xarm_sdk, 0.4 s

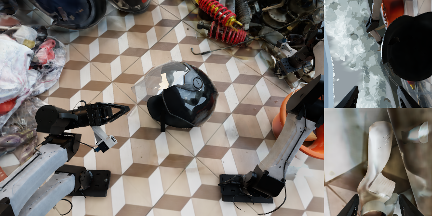R 488 -529 28, 11 -5 -99, 36 -93 9, 60. L 218 130 235, 22 -97 4, 32 3 -95, 60. Camera 57 0 731, 32 2 -95, 3 -100 -2
right.set_servo_cartesian([488.0, -529.2, 28.4, 174.9, -4.7, 21.3])
right.set_gripper_position(543)
left.set_servo_cartesian([217.5, 129.6, 235.2, -87.6, 18.9, -166.5])
left.set_gripper_position(540)

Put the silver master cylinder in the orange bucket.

right.set_servo_cartesian([494.5, -529.8, 116.0, 169.2, -12.9, 10.6])
right.set_gripper_position(172)
left.set_servo_cartesian([217.4, 129.4, 235.4, -87.6, 18.9, -166.5])
left.set_gripper_position(541)
